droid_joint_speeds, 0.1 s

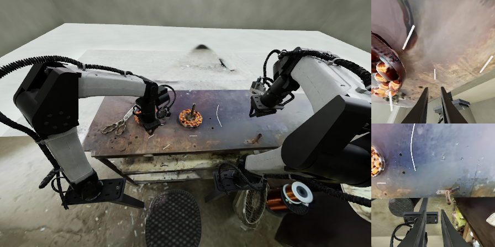R joints -23 74 71 -79 -4 -22, 214 -369 175, 15 0 -99, 0 -100 0, 27. L joints -40 109 77 -67 -2 14, 239 100 46, -10 14 -99, -80 -59 0, 24. Camera -110 -32 549, 61 -8 -79, -8 -100 4

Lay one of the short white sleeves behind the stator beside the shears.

[0.00, 0.00, 0.00, 0.00, 0.00, 0.00, 0.72, 0.00, 0.00, 0.00, 0.00, 0.00, 0.00, 0.74]
